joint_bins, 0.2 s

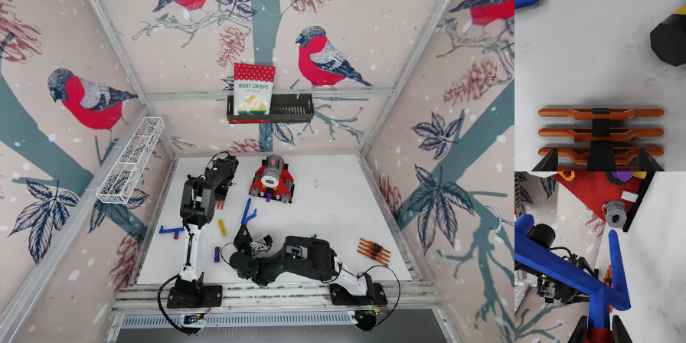R joints 80 134 66 54 75 91, 244 125 79, 99 7 -8, -7 -22 -97, 18. L joints -15 132 107 -66 -24 -95, 444 269 47, 6 42 -91, 99 -15 0, 60. Camera -124 54 897, 64 1 -77, -1 -100 -2

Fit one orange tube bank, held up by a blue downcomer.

128 128 128 128 128 128 11 128 128 128 128 128 128 165
